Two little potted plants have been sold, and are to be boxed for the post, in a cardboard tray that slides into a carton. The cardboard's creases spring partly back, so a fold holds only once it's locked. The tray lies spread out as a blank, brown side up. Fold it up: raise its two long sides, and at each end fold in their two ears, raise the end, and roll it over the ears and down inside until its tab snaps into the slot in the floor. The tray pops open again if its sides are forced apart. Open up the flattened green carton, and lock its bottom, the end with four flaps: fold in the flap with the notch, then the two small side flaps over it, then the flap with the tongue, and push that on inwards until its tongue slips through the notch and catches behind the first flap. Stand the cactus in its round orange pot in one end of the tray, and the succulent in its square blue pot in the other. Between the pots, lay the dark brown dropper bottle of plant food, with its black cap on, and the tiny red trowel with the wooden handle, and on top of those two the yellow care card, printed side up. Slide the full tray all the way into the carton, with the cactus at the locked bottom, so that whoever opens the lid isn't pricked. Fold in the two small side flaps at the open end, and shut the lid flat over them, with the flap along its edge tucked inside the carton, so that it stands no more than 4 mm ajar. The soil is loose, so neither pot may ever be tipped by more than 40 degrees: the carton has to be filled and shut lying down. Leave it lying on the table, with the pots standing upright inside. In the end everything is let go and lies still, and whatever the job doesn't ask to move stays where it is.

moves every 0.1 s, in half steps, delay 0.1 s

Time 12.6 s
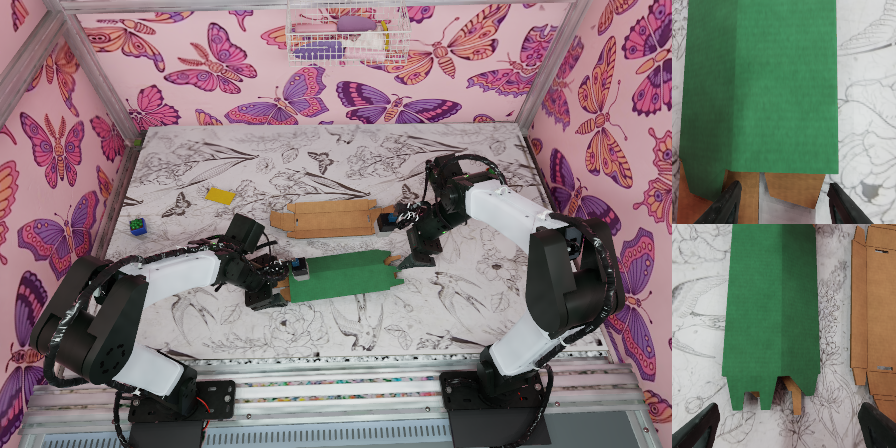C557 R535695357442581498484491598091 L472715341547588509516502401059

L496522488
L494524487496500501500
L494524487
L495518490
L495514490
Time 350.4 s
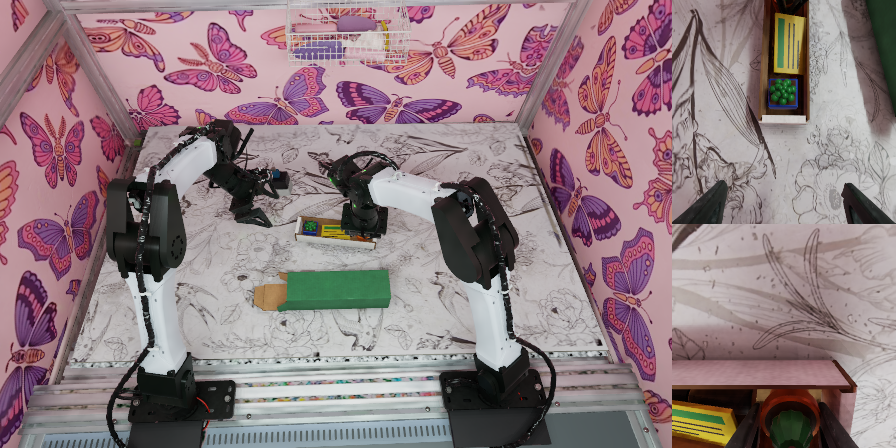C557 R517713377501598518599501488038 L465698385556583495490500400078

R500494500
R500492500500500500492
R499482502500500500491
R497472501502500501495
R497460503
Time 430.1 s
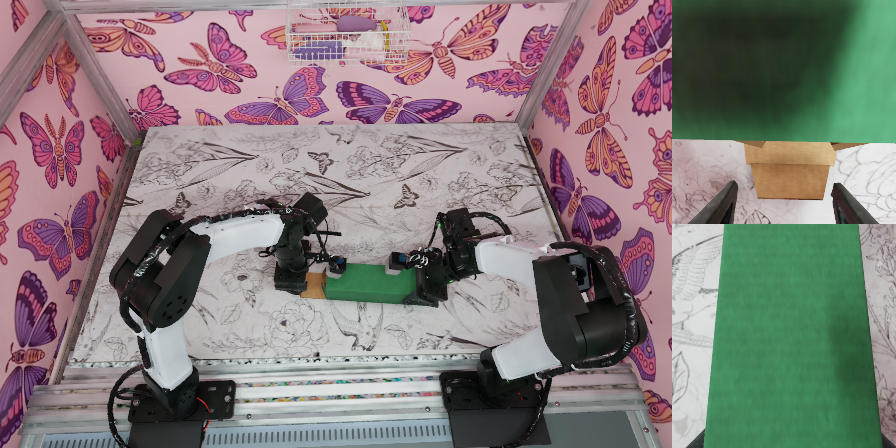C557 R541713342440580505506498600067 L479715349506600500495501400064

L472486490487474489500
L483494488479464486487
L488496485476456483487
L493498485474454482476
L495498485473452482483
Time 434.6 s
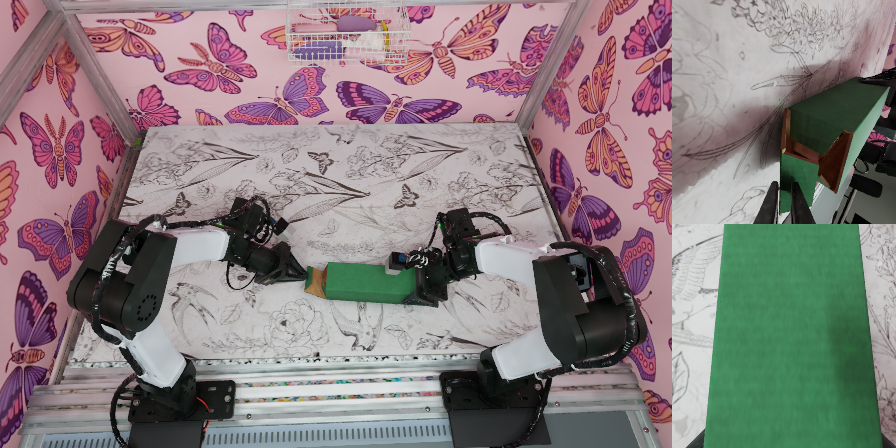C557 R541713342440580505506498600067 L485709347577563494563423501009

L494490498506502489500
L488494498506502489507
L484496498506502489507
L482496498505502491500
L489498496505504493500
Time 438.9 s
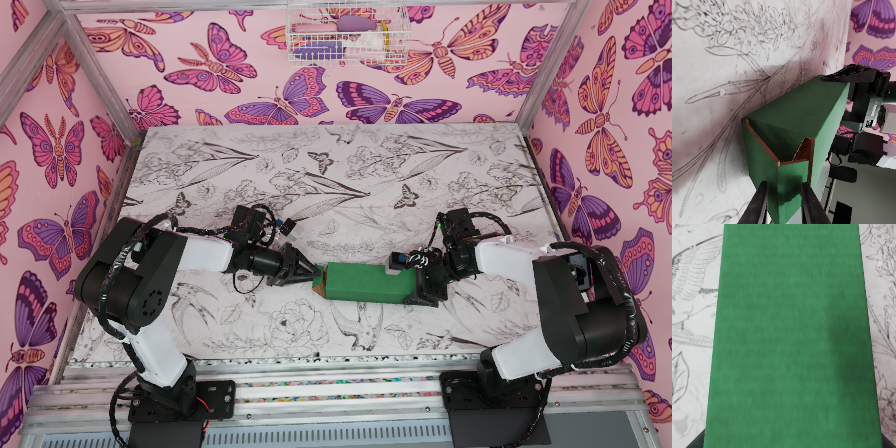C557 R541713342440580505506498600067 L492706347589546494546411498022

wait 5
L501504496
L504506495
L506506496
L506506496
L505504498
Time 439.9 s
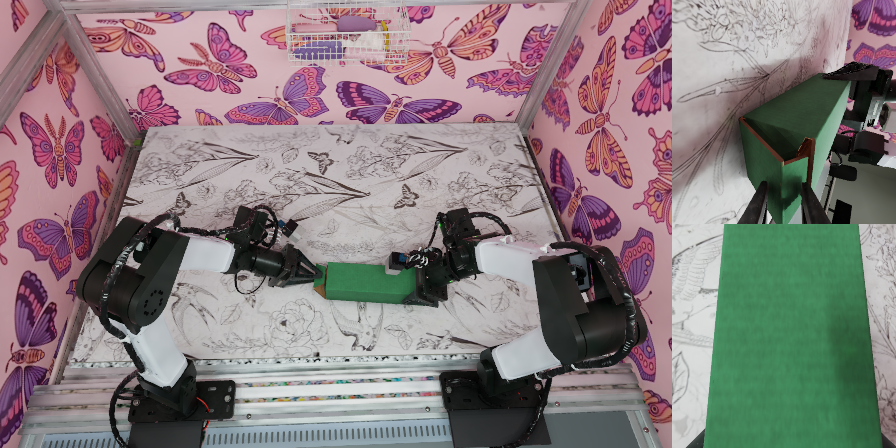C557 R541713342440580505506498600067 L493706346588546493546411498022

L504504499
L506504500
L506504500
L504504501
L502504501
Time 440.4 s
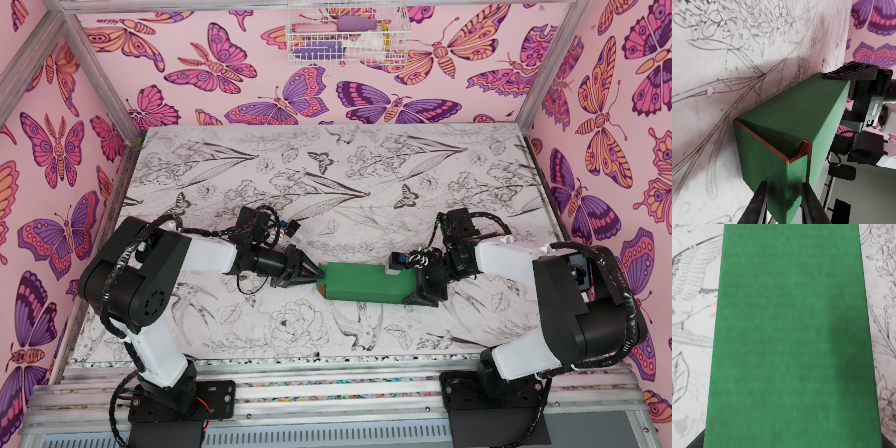C557 R541713342440580505506498600067 L494706346589546492546411499023

L499506502
L499506502
L497504501
L497506501
L497504501
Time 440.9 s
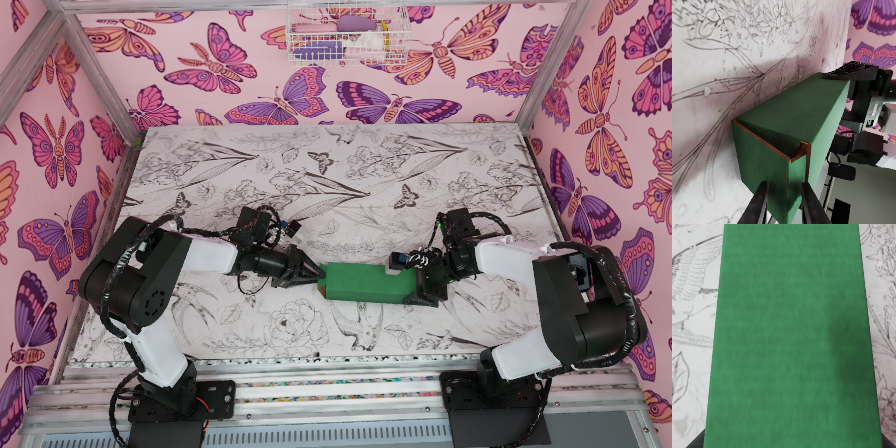C557 R541713342440580505506498600067 L494706346589546492546411499023

L497504501
L497504501
L497504501
L497504501
L497504501
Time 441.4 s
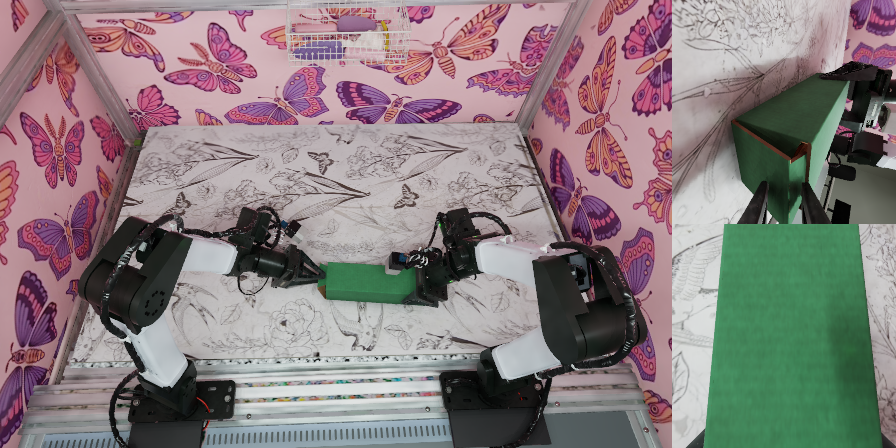C557 R541713342440580505506498600067 L494706346589545493545411498023

L497504501
L498498499500498489500
L498494499498500476500
L498486499497500478500
L499474502498502482500
L501472504500502489500
L501474503499502491500
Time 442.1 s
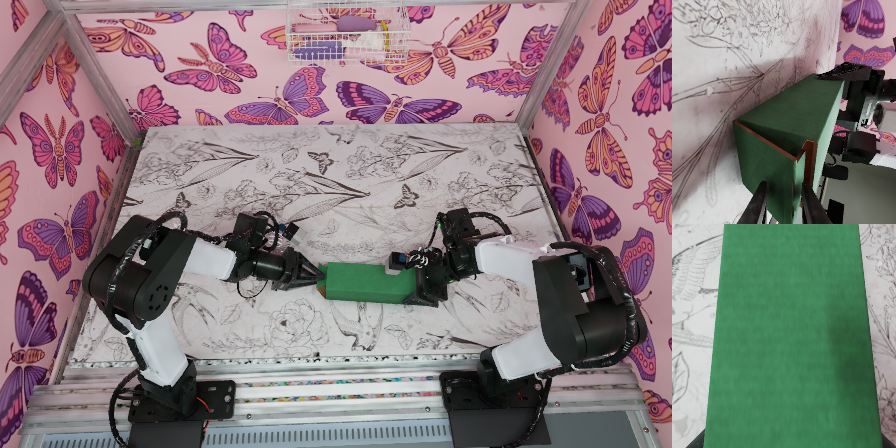C557 R541713342440580505506498600067 L494707346591540494540409499023

L501474503500502489500
L501474503501502490500
L504474501501502490500
R497504501 L508474501503504492500
R497504501 L512474502503504492500
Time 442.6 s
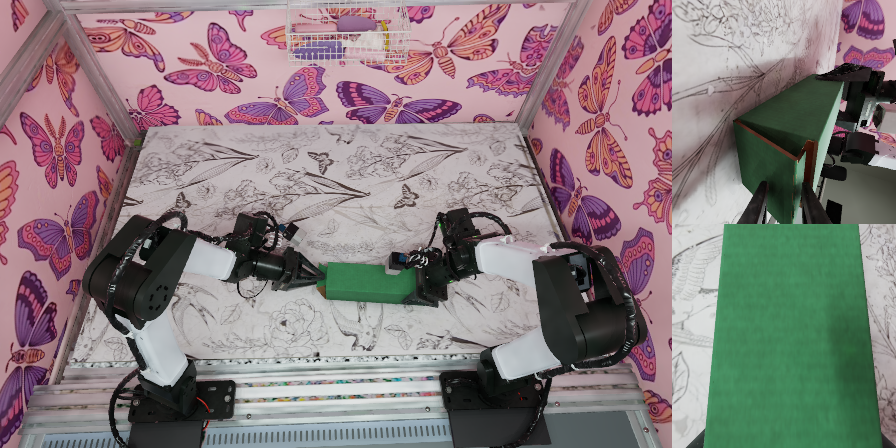C557 R541713342440580505506498600067 L494707346591540494540409501023

R497504501 L515474501505504493500
R497504501 L519474500505504493500
R496504501 L522474499506506496500
R496504501 L523474500506506496500
R496504501 L525476501508506496500
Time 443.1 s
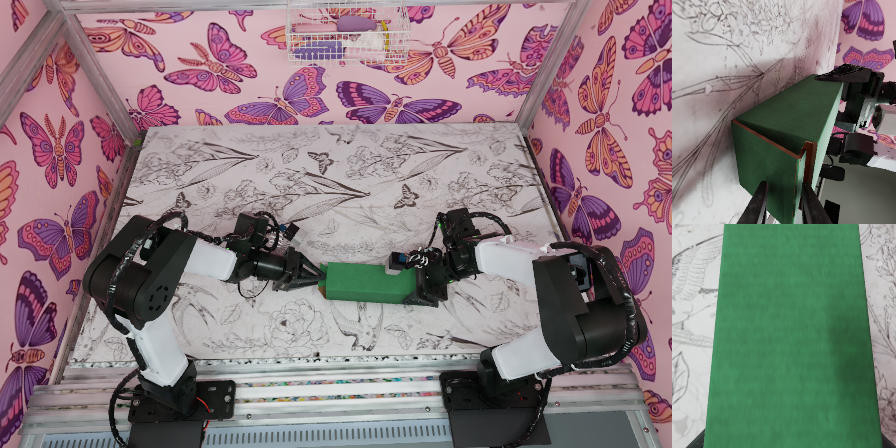C557 R541713342440580505506498600067 L494707345591540494540409502023

R494504500 L525476501506506496505
R493504502 L527476501508506496505
R493504502 L527474501508506496500
R493504502 L527472501511508493500
R493504502 L527472501511508493500
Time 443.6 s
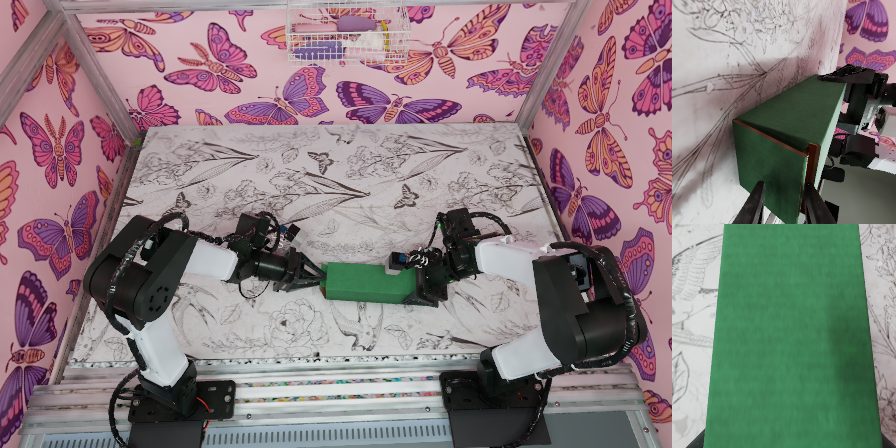C557 R541714342440580505506498600067 L495707345591541494542409503027

R493504502 L527472501511508493500
R493504502 L527472501511508493500
R493504502 L527472501511508493500
R493504502 L527472501511508493500
R493504502 L527472501511508493500
R493504502 L527472501511508493500
R493504502 L527472501511508493500
R493504502 L527472501511508493500
R493504502 L527472501511508493500
R493504502 L527472501511508493500
R496504501 L516472503511508498500
R496504501 L507470505510506501500
R497504501 L501472504509506503500
R497504501 L501472504510506501500
R497504501 L497472508511506500500
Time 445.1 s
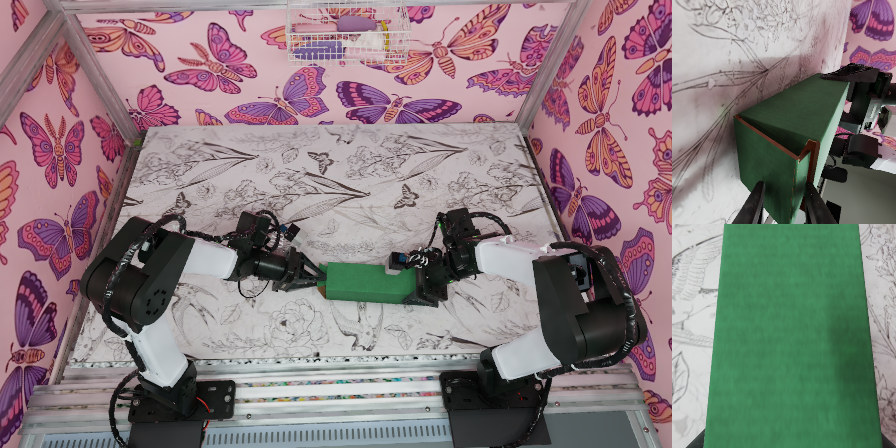C557 R541714342440580505506498600067 L494707345589544493544410503027

R497504501 L494474511511504500500
R497504501 L489476513510502501500
R500504500 L485476514510502501500
L484478515509500503500
L489476519511500500500
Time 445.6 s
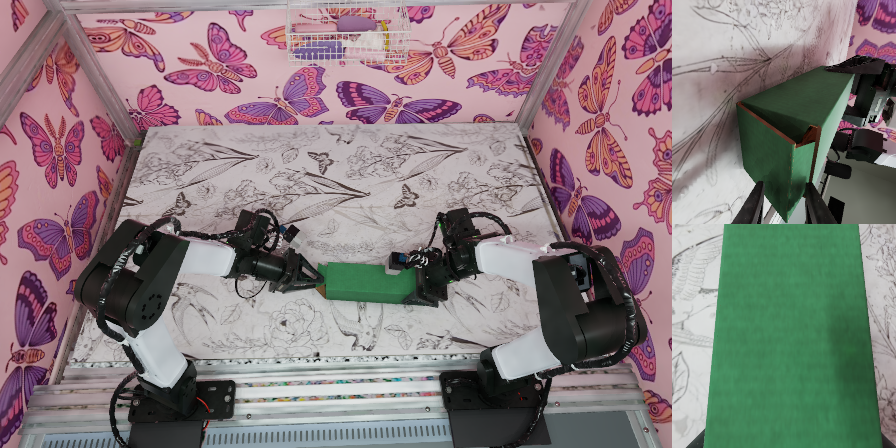C557 R541714342440580505506498600067 L493707343588547490547412503028

L495476520511500498500
L499476521513500498500
L501476522513500498500
L502476524514500496500
L502476524514500496500
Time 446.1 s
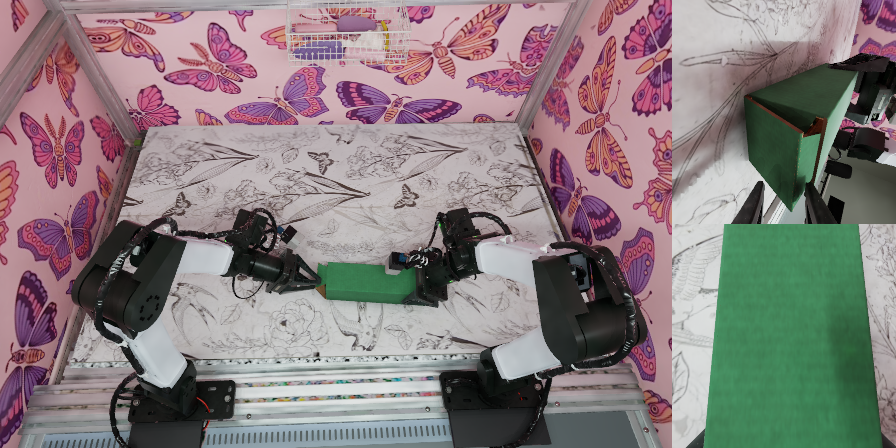C557 R541714342440580505506498600067 L492707343587548490548412503028

L501478522511500498500
L500486513507500498500
L500496506
hold
hold
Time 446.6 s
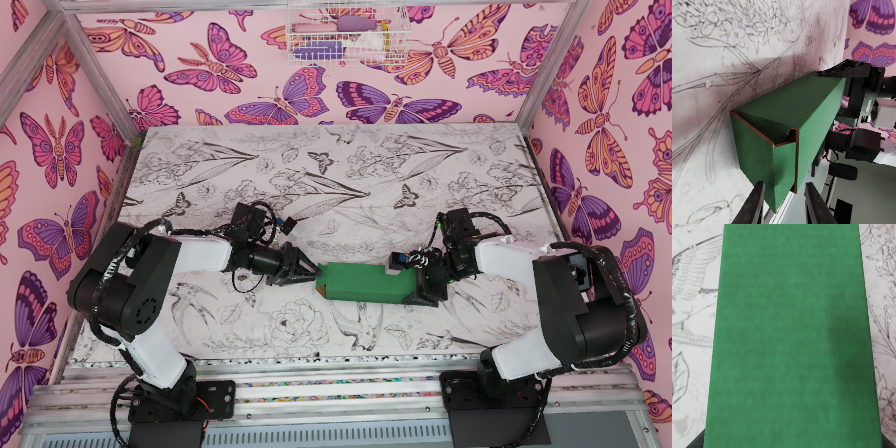C557 R541714342440580505506498600067 L492703346588547492547412498028

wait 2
L503502499499500497500
L507502498498500495500
L509502499499500491507
L512504496498500489507
R497504501 L514506490495500490500
R497504501 L516508485493502491500
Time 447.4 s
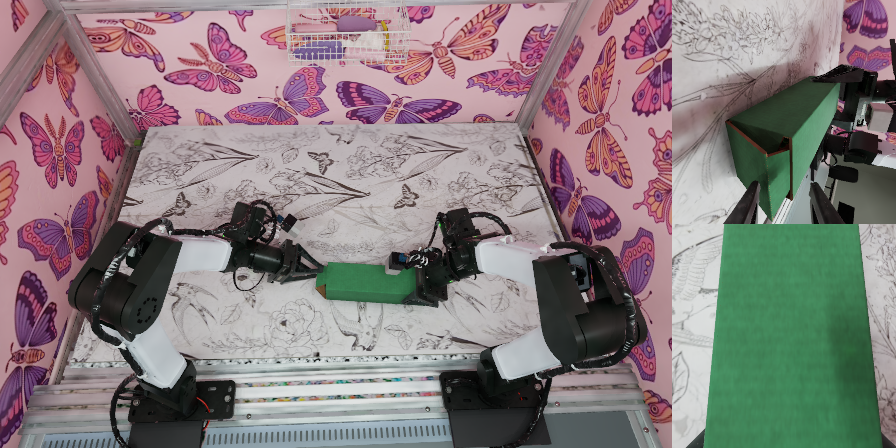C557 R541714342440580505506498600067 L493703347589545495545411496034

R497504501 L518506485492504493500
R497504501 L519506481494504494500
R497504501 L522506480494506494500
R496504501 L522504480494506494500
R496504501 L524504479494506494500
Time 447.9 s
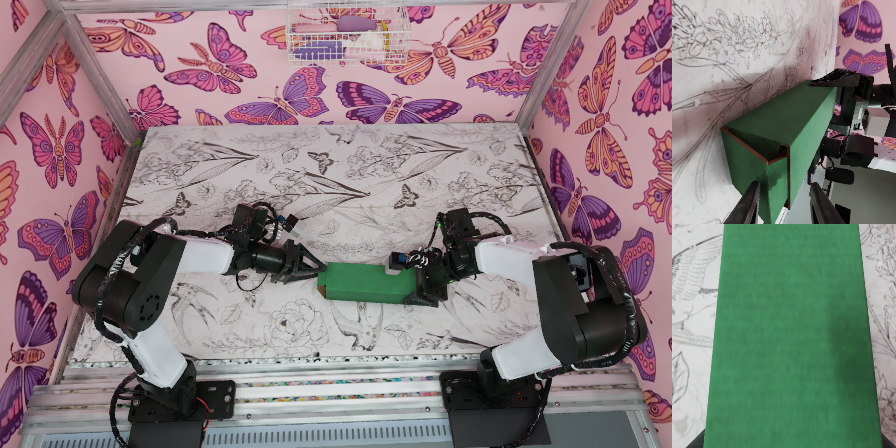C557 R541714342440580505506498600067 L494703348590543496543410497034

R496504501 L524504479496506494500
R493504502 L524504479496506494500
R493504502 L524506479496506494500
R493504502 L519508481495506496500
R493504502 L513508481495504496500
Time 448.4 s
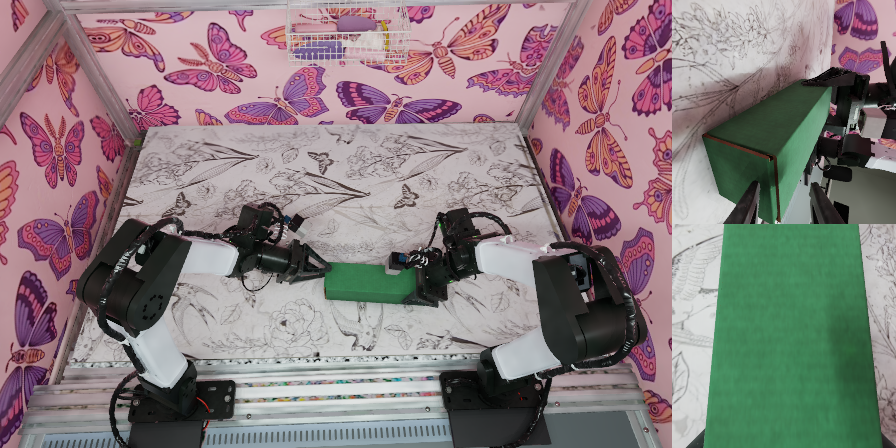C557 R541714342440580505506498600067 L497702347591541495541409496034

R493504502 L510508483495504496500
R493504502 L509508482495504496500
R493504502 L509508482495506496500
R493504502 L509508482497506497500
R493504502 L509508482496506499500
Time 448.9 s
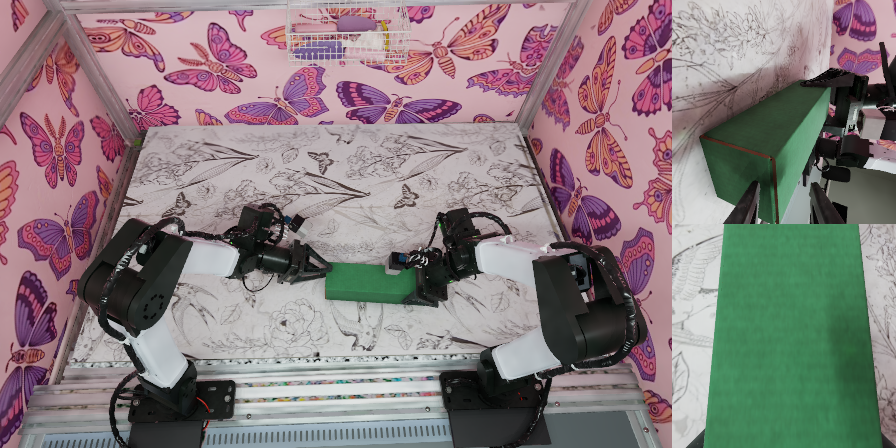C557 R541714342440580505506498600067 L498702348591540495540409497034

R493504502 L509508482496506499500
R493504502 L509508482496506499500
R493504502 L509508482496506499500
R493504502 L509508482496506499500
R493504502 L509508482496506499500
R493504502 L509508482496506499500
R496502501 L497508484496504501500
R496502501 L486508485495504502500
R497502501 L476508485496504505500
L471506487495504507500
L472500490496502505500
L481492493
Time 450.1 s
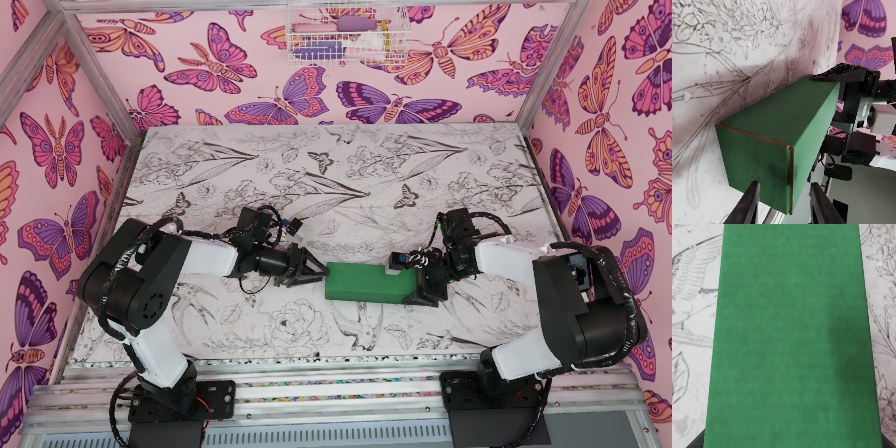C557 R541714342440580505506498600067 L495705346590543493543410499034

L484486497
R497502501 L484484498502502501500
R500500500 L480484501
L482484502
L487484500
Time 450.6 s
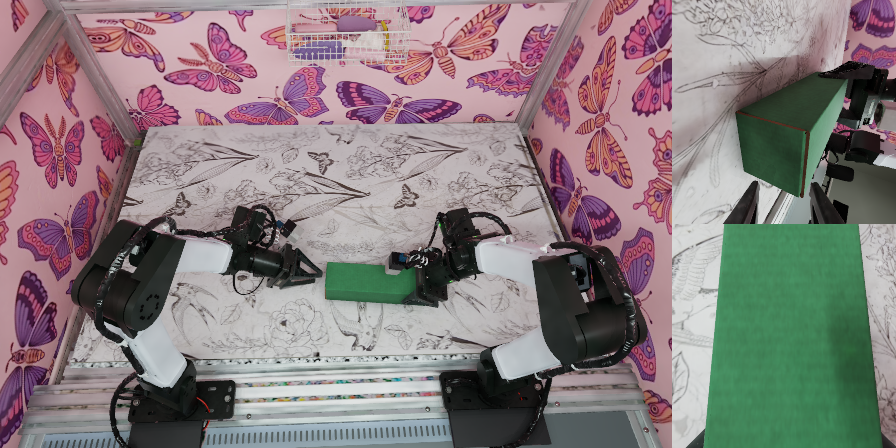C557 R541714342440580505506498600067 L492705345589546493546411500034

L492484497
L497484497
L500482500
L500482500
L500482500
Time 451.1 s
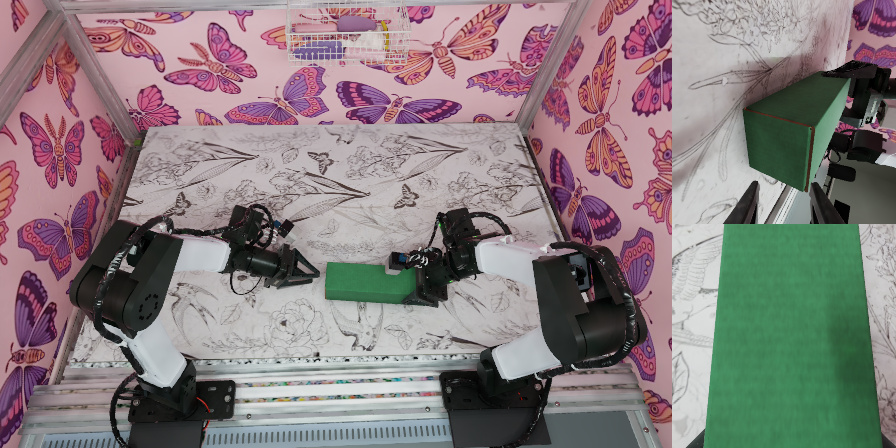C557 R541714342440580505506498600067 L490705345588547493547412500034

L499484502
L499490502
L500496500
hold
hold
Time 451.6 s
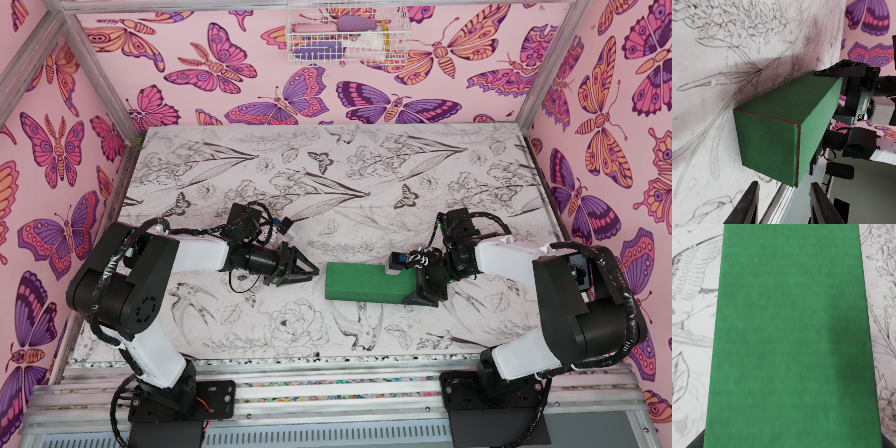C557 R541714342440580505506498600067 L490703346589545493545411498034

hold
R500500500499504497522
R500500500499504497522
R492492510503502503514
R480476531514500509500
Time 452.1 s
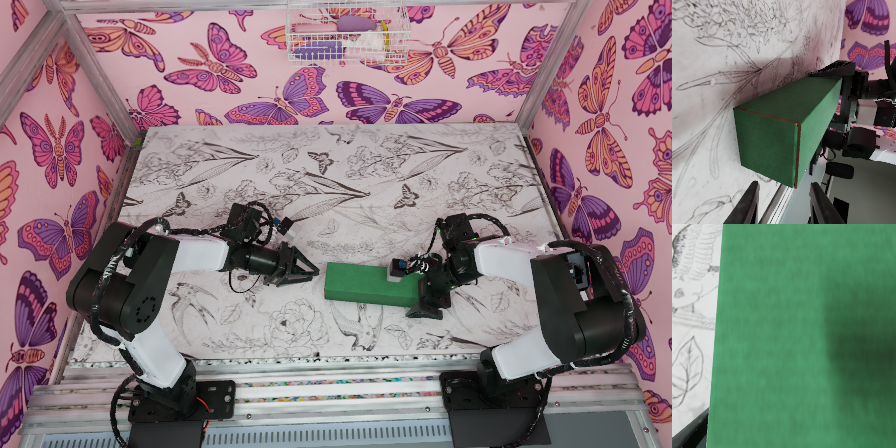C557 R544717338446584500508506600088 L490703346589545492545411498034

R479476535516500510500
R482476534516500510500
R484478533516500510500
R486480527512498508500
R498466516508498507500 L489490500
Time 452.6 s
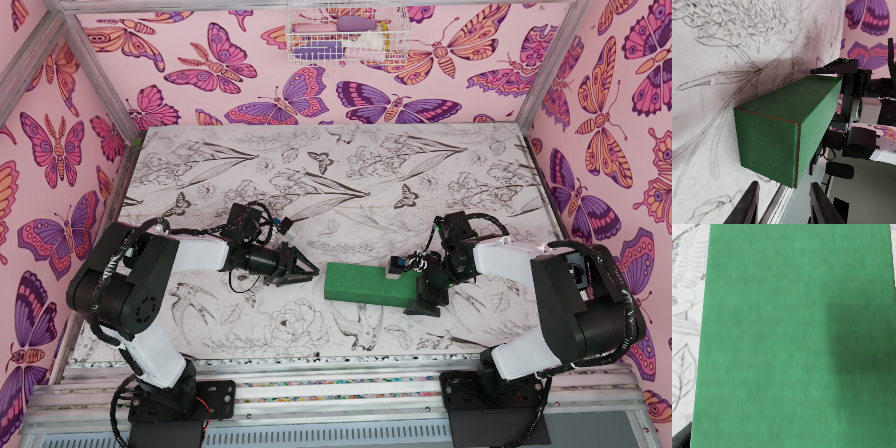C557 R542716340445583502509503600089 L490703346589545492545411498034

R509454505504498506500 L480480501
R520446497 L471472503
R526448486 L470468502
R539446480494496498500 L473470499499502502515
R549440477492496497500 L475474493497502501515
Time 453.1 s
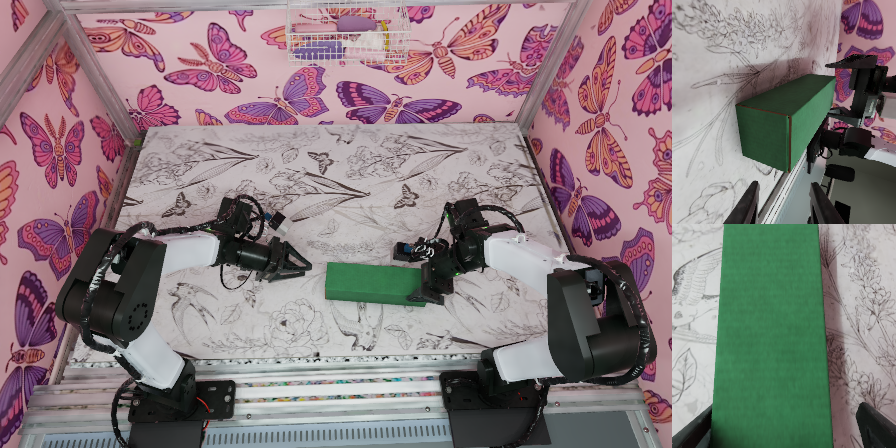C557 R544706344442581508510497599089 L486699347589545495545411498038

R549446475492496497500 L480480491496504501508
R550464473490494499500 L477478492496504501516
R551484469488492498500 L474474495496504501516
R555494471487492500500 L472468494496502501524
R556494475489490500500 L470466494496502499516
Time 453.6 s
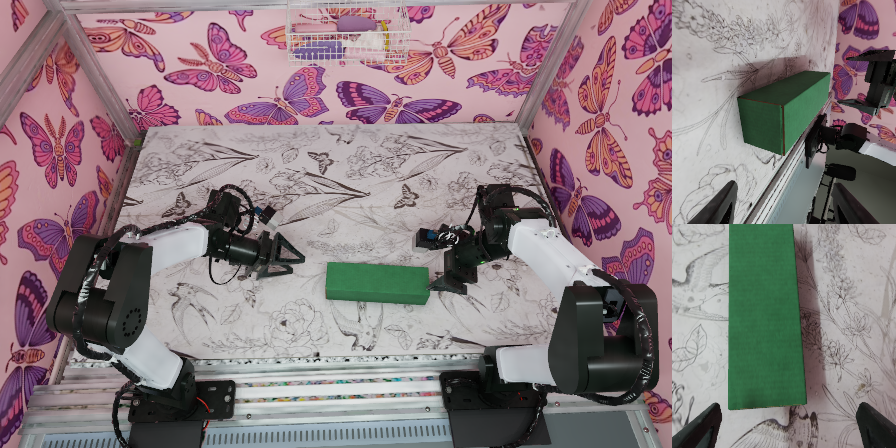C557 R554696345443581511512495599089 L481694348589546495546411497068

R566496477489490500500 L481478489496502499508
R569496478491490501500 L490488488
R566498477491490501500 L498496489496504499500
R541500474490488503500 L500496494
R531500473490488503500 L501496496
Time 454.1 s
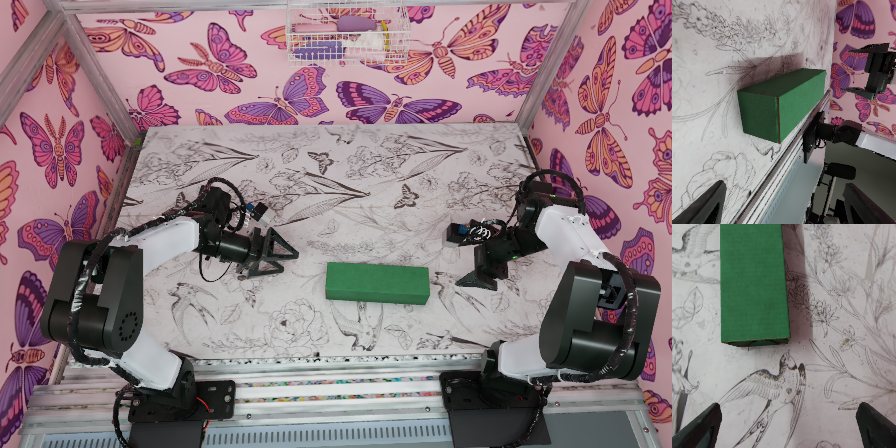C557 R567694346444582511513495599089 L478691347589546494546411497080

R528502474490488503500 L501496498
R530502477489492502500
R527502478489494502500
R521504476489494502500
R518504474489494502500
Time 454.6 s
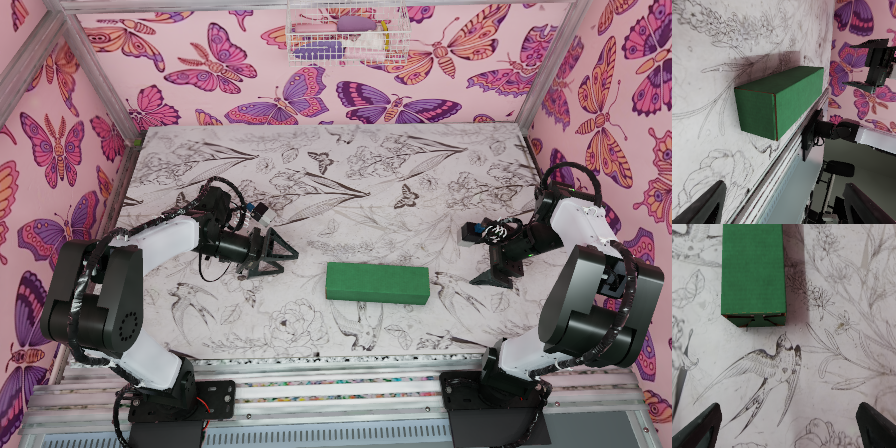C557 R575693347443582511510494599089 L478690347589545493545411497080

R518504474487494502500
R517504476487494502500
R517506476487494502500
R513508475487496502500
R508508473487496502500
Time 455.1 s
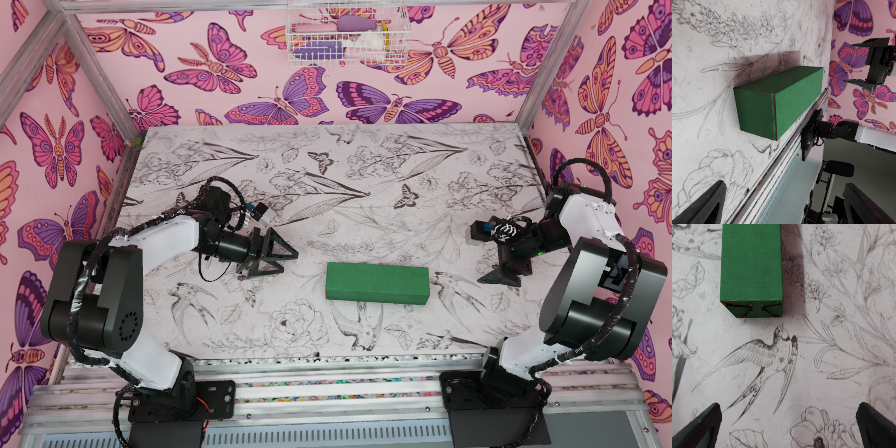C557 R578692347443581511510494599089 L478690347589545493545411497080

R501508473487496502500
R501508473487496502500
R501508475485496501500
R501508475485496501500
R499506478487498500500
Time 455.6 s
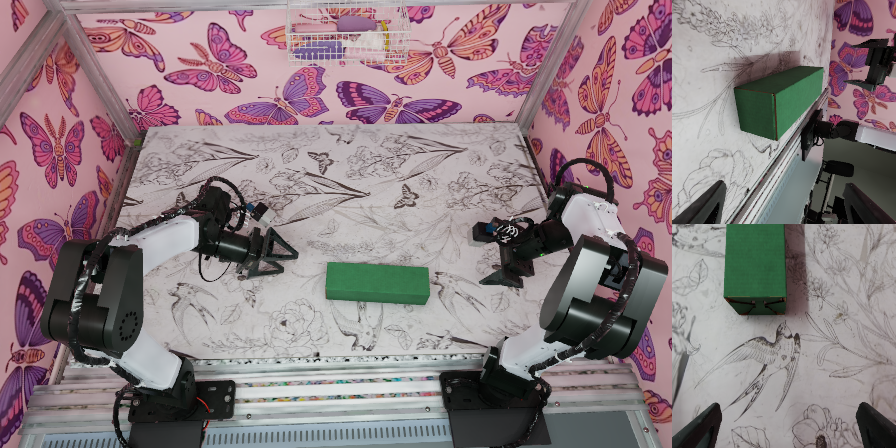C557 R579692346442581509508495600089 L478690347589545493545411497080

R500504483492498499500
R500500489
R500500494
hold
hold
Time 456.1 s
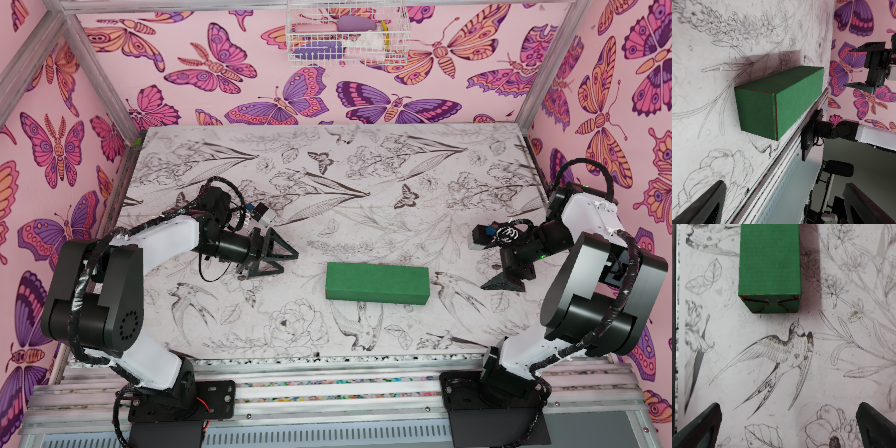C557 R579693344442582504507500600089 L478691347589545493545411497080

hold
hold
hold
hold
hold
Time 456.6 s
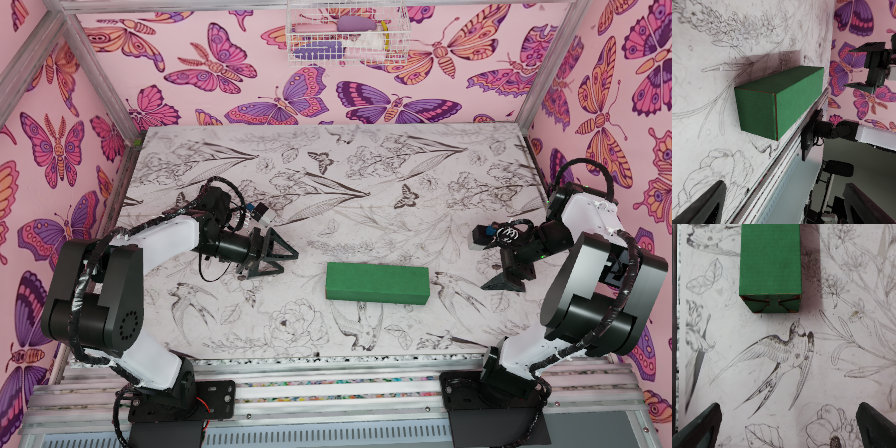C557 R579693344442582504507500600089 L478691347589545493545411497080

hold
hold
hold
hold
hold
